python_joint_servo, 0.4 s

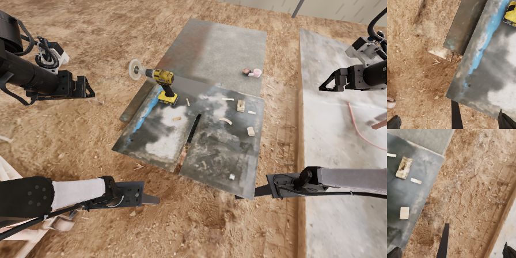R joints -13 76 98 -84 -5 -12, 272 -420 327, 47 0 -88, 2 -100 1, 92. L joints 13 78 98 -86 6 11, 272 428 317, 42 0 -91, 3 -100 1, 92. Camera -48 83 648, 49 -5 -87, -5 -100 2
right.servo_j([-0.218, 1.333, 1.707, -1.473, -0.096, -0.202])
right.gripper.move(0.092)
left.servo_j([0.235, 1.366, 1.707, -1.493, 0.109, 0.183])
left.gripper.move(0.092)

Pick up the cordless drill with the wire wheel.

left.servo_j([0.162, 1.247, 1.467, -1.263, 0.139, 0.132])
